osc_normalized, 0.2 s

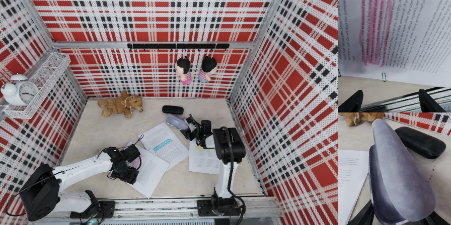R 455 -179 31, 65 62 -44, 68 -73 -1, 60. L 134 152 51, -7 -4 -100, -31 -95 6, 80. Camera -112 -52 899, 63 -2 -78, -2 -100 1

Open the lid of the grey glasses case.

[-0.006, -0.004, -0.057, -0.002, 0.015, -0.001, 0.59, 0.011, -0.002, 0.005, -0.011, -0.002, 0.000, -0.75]
